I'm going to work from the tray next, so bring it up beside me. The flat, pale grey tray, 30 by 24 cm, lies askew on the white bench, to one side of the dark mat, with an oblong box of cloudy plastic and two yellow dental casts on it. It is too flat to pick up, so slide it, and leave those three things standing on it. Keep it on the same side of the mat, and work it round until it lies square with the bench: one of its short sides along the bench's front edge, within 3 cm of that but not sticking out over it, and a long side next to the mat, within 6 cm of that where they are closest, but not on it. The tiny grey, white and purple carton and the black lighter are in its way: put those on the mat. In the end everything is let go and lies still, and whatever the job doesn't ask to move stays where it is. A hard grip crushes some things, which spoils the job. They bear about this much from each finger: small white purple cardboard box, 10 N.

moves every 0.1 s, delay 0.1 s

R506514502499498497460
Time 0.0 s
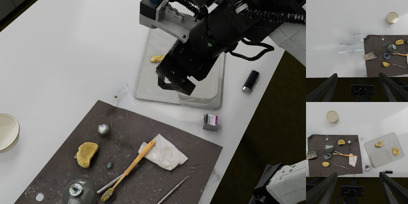C558 R509619341460589523550500587094 L441617228459588524551500586094

R512528504498496493460
R512528503499495493471
R514527504500493494491
R514526506502492495495
R517530506501491494500
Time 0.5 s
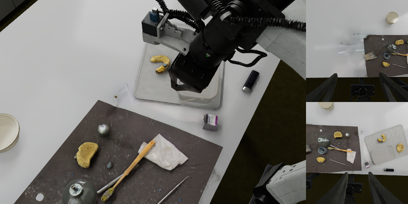C558 R513630342469594517547500588046 L441617228459588524551500586094

R517532506501490494500
R516532506501490494500
R516531506501490494500
R516531506501490493500
R517533508501489493500
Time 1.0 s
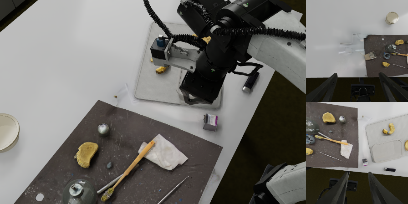C558 R521647344479597509538499593046 L441617228459588524551500586094

R518535508500490492500
R519537509499490491500
R519539509498490490500
R519540508497490490500
R518538507497490491500
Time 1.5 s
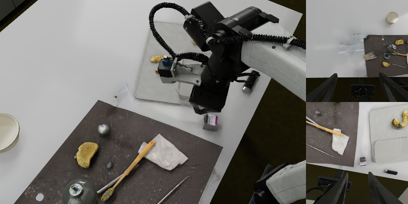C558 R527660346487599505529499596046 L441617228459588524551500586094

R516533507498491492500
R514528506498492493500
R513523505498493494500
R511519503498494495500
R511516501498495495500
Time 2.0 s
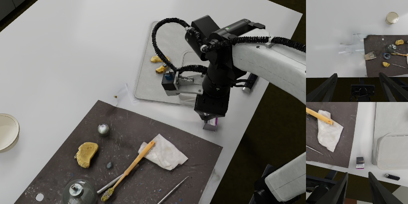C558 R531672349494600502520500598046 L441617228459588524551500586094

R510514499498496495500
R510513499497497495500
R510513498497497495500
R510513498496498495500
R510513497496498496500
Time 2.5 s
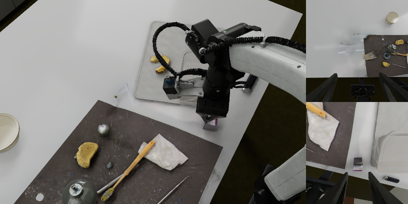C558 R533676350497600501516499599046 L441617228459588524551500586094

R509510496496498496500
R508508495497498497500
R507505495497499497500
R507505494497499497500
R507504495497499497500
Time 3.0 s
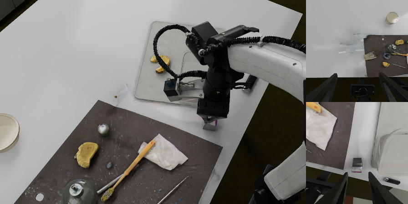C558 R534678351498600501515499599046 L441617228459588524551500586094

R507504495497499497500
R506504495497500497500
R505503494497500498500
R504502495
R503500496
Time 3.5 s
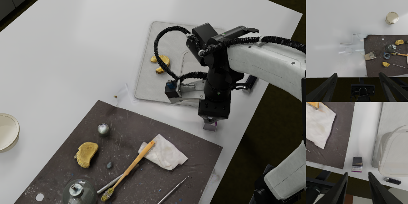C558 R535679350500600500515500599046 L441617228459588524551500586094

R502500496
R501500496
R500500498
hold
hold
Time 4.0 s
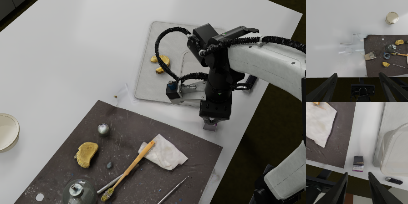C558 R535679349500600499515501599046 L441617228459588524551500586094

hold
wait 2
R500509501500499500500
R501516501500497500500
R502521501501496500500
R500520505503496501500
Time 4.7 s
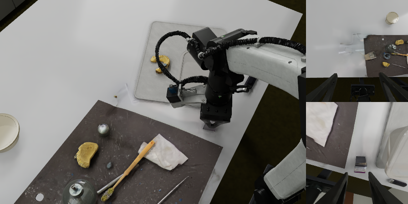C558 R536682348502600495514504599046 L441617228459588524551500586094

R498512510504498502500
R498512509504499502500
R497514506503499502500
R497517504502499502500
R496518500
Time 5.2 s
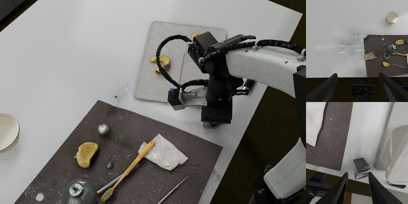C558 R537685351504600501512498599046 L441617228459588524551500586094

R496517496497499503500
R496517492495498503500
R494511497498499504500
R492505503502499505500
R492503505502499505500
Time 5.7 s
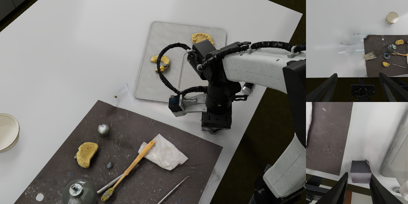C558 R538690348505600497512503599046 L441617228459588524551500586094

R492502505502499504500
R492501505502499504500
R493501505502500504500
R493500505502500504500
R494500504502500504500
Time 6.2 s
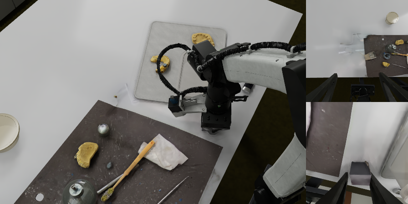C558 R538690349504600497511502599046 L441617228459588524551500586094

R495500502
R497500501
hold
hold
hold
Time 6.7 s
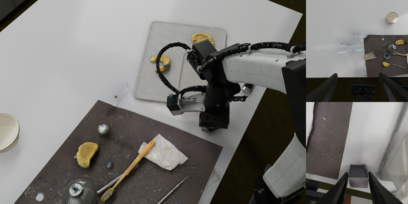C558 R536691350501600499511501599046 L441617228459588524551500586094

hold
R501499500500500500488
R500499500500500500488
R501499500500500500493
hold
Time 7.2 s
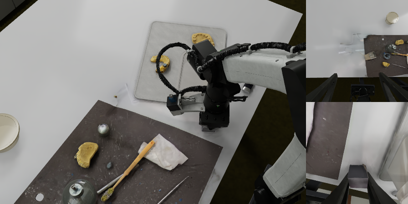C558 R536691349501600499511501599035 L441617228459588524551500586094

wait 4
R500496500
R500492500
R500482500
R500471500
R499467502
R499468503
R501479500
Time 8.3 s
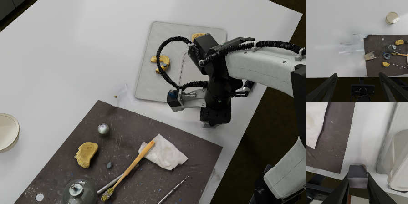C558 R536685350500600499511501599035 L441617228459588524551500586094

R501487498
R501491499
R499491501
R499491503
R498491503
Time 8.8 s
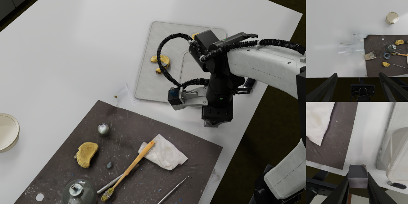C558 R537682349501600497511503599035 L441617228459588524551500586094

R498493503
R499495502
R500498500
hold
hold
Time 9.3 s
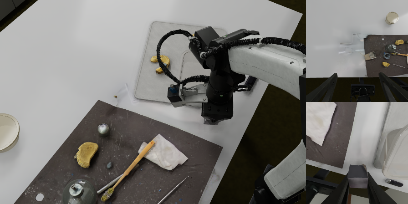C558 R536681349501600498511502599035 L441617228459588524551500586094

hold
R496500491500507500500
R493500483500515500500
R491501474500521499500
R491505466498525499500
R494508464497528498500
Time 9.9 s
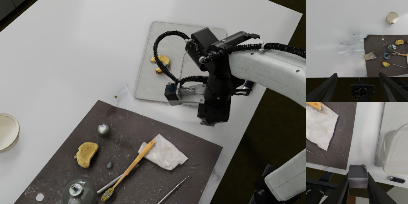C558 R533678345499600501524499597035 L441617228459588524551500586094

R495509465496530498500
R495510469497531498500
R496511471497531498500
R498517475497526498500
R499521480498520498500
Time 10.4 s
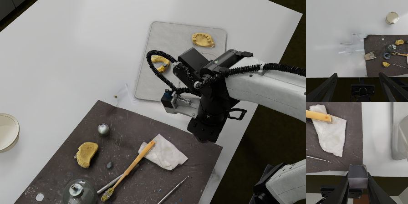C558 R530679335499600500549500587035 L441617228459588524551500586094

R499523485499514498500
R497519492500510500500
R497518497501507501500
R497517500502505501500
R498518499501503500500
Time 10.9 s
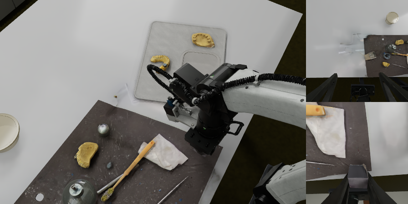C558 R530684330501600498561501580035 L441617228459588524551500586094

R498517499
R498517499
R499518499
R500517498
R500517497
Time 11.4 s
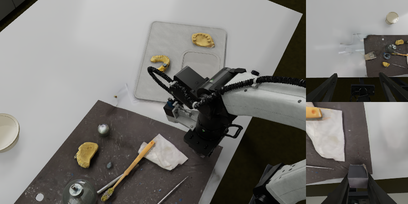C558 R530686331500600500562501579035 L441617228459588524551500586094

R500515497499501499515
R501514497499501498515
R501513497499501498509
R501512497
R501512497
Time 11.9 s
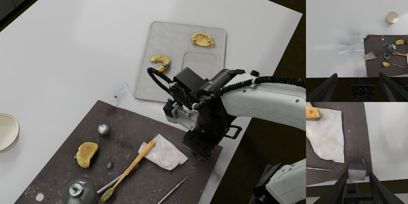C558 R529688331499600500562501579049 L441617228459588524551500586094

R502510497
R501506499
R500502501
hold
hold
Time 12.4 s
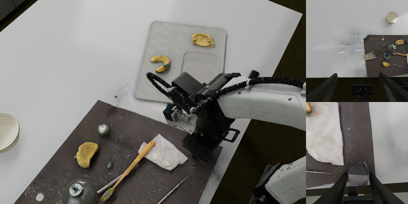C558 R529690330500600499562501578049 L441617228459588524551500586094

hold
hold
R501481499
R501461499
R505452507500505500500
R510450515501511501500
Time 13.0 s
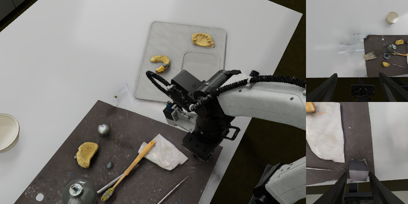C558 R529686330501600498562501578049 L441617228459588524551500586094

R521467519499518500500
R529482522498523498500
R529490524498524499500
R525493528498525499500
R524494532499525500500
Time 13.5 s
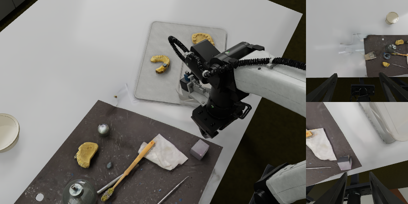C558 R536678340500600499580501560049 L441617228459588524551500586094

R523494533500525500500
R523494534501525500500
R522494536501526500500
R522495537502526500500
R523495538502527501500
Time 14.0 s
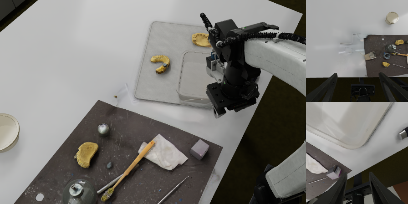C558 R545678352501600496595501530049 L441617228459588524551500586094

R523495538503527501500
R524494540503527500500
R523495540503527500500
R524495540503527500500
R525496538502528500500
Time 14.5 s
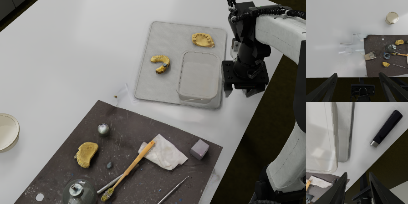C558 R554679365500600496600500496049 L441617228459588524551500586094

R525495537502527500500
R518495526502520500500
R517495521501518500500
R515495518500517500500
R517496521500517500500
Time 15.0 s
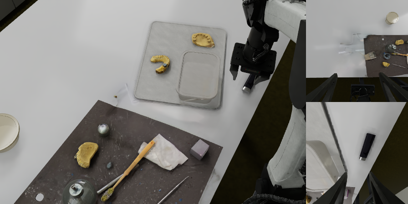C558 R561679378499600499595500467049 L441617228459588524551500586094

R515496515499514500500
R513496510498512500500
R511495507498510500500
R511495507498510500500
R511496506498509500500
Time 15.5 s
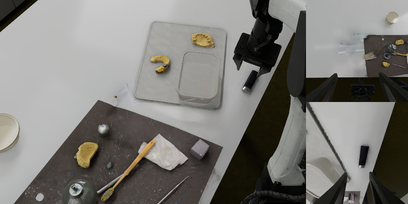C558 R564679383499600500590501456049 L441617228459588524551500586094

R511496506498509500500
R511497506498508500500
R511496505498507500500
R509496502499505500500
R507496500498504500500
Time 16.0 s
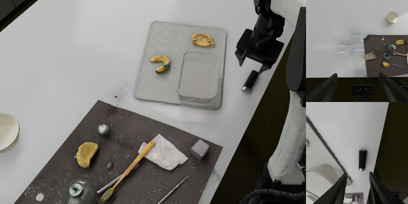C558 R566680386499600500586500449049 L441617228459588524551500586094

R506496499498503500500
R506496499
R506496499
R505497499
R503498498
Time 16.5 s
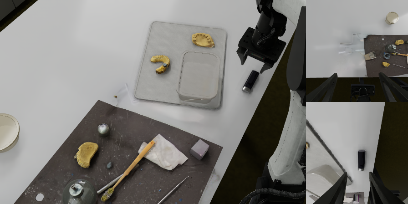C558 R567679386499600499585500447049 L441617228459588524551500586094

hold
hold
hold
hold
hold
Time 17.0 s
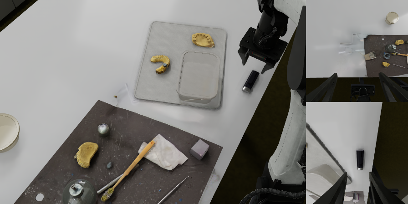C558 R568679386499600498584499446049 L441617228459588524551500586094

R503508498501498500500
R506515496501495500500
R505524496501495500500
R503529497501495500500
R500528501502496500500
R500527503502496500500
R500523503503496500500
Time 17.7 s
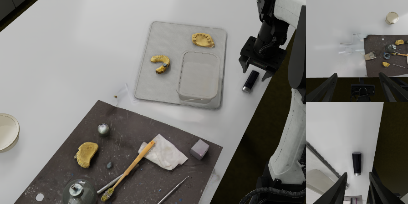C558 R569686384499600496585499447049 L441617228459588524551500586094

R500519503503496500500
R500515502502497500500
R500514502502497500500
R499513500501497500500
R499513499501497500500
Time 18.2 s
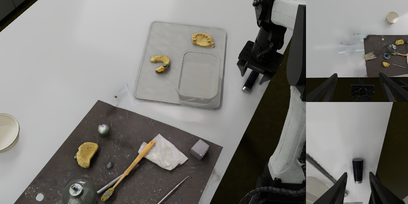C558 R569690385499600498585499447049 L441617228459588524551500586094

R499511499501497500495
R499509498501497500495
R499508498501497500492
R499507498501497500492
R499507498501497500492
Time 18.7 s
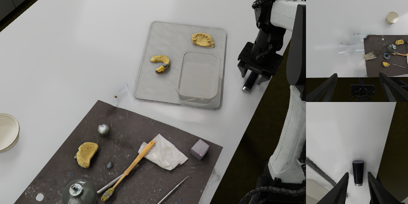C558 R569692385499600498585500447041 L441617228459588524551500586094

R499505499501497500492
R500502501501498500492
R500501500500499500492
R500501499500499500492
R500501499500500500492
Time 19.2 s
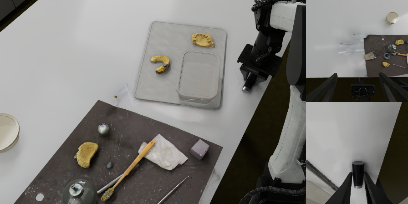C558 R569693385499600499586500449025 L441617228459588524551500586094

R500501499500500500492
R500501499500500500492
R500501499500500500495
R500501499500500500495
R500501498500500500506
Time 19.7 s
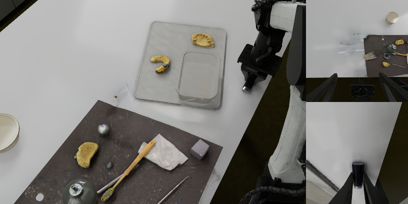C558 R569693385499600499586500449022 L441617228459588524551500586094

R500501498
R500498498
R500494498
R500481498
R500467499
R500460499
R500454501
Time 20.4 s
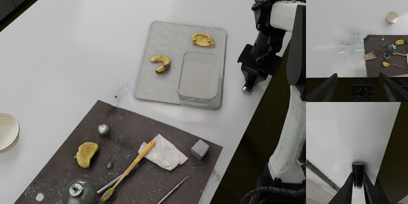C558 R569692384499600497586499449022 L441617228459588524551500586094

R500460500
R500468498
R500474498
R500477500
R500477501
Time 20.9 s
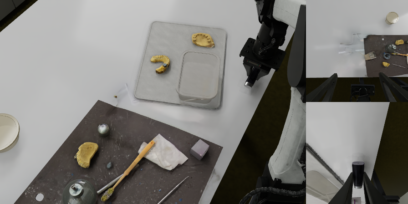C558 R569687384499600496586499449022 L441617228459588524551500586094

R500477502
R500480503503500500500
R500486502
R500495500
R500501498
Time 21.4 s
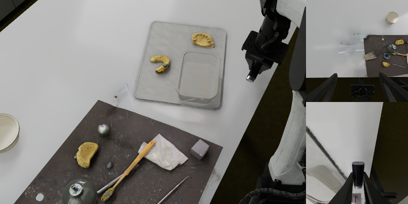C558 R569680385499600499586500449022 L441617228459588524551500586094

R500503498
R500503500
R500503500
R500502500
R500502500
R500502500
R500502500
R500502500
R500502500
R500502500
R500502500
R500502500
R500502500
R500502500
R500502500
R487496494
R475490488
R472488486
R465482484
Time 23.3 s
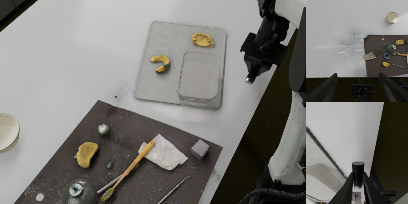C558 R567681383499600497587500450022 L441617228459588524551500586094

R462480481
R459480476500504500500
R457485473499504500500
R457489472498505500500
R458492472498505500500
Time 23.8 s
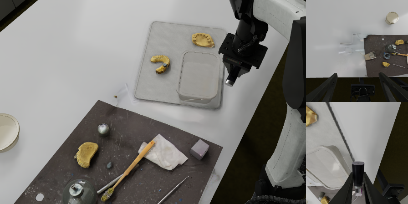C558 R550675377499600500588501453022 L441617228459588524551500586094

R459494472498505499500
R459495473499505499500
R460495473499506500500
R474495480499506500500
R475495480499506500500
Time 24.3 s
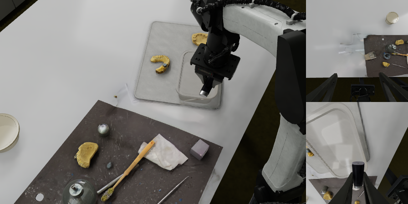C558 R533675368500600499589500454022 L441617228459588524551500586094

R471495479500506500500
R463495475500505499500
R472495479500504499500
R473495481500505499500
R472496481500506499500
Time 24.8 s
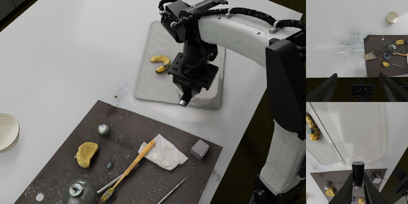C558 R521675362500600499588500453022 L441617228459588524551500586094

R465496479500505499500
R472496483500504499500
R472498485500505499500
R469500485500506499500
R462503483499505499500
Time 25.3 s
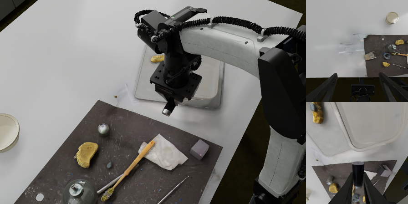C558 R511674356499600499588500452022 L441617228459588524551500586094

R470504486499504498500
R471507486499504498500
R469508485499505498500
R461509484500505499500
R469507486500504499500
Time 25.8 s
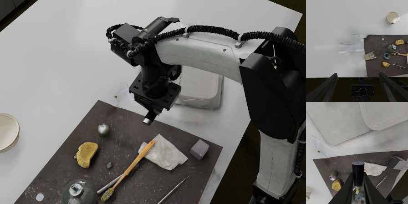C558 R499676349500600499588500452022 L441617228459588524551500586094

R470510487500504499500
R468513488500505500500
R462516487501504500500
R469513488501503500500
R478517493501503500500
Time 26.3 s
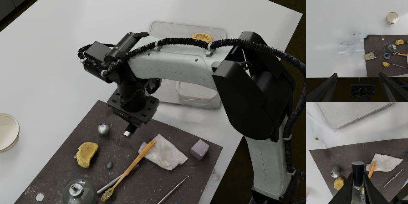C558 R487680343501600498588498452022 L441617228459588524551500586094

R487519499501504500500
R489522500501504500500
R492524499500504500500
R495522498500503499500
R498521496499502498500
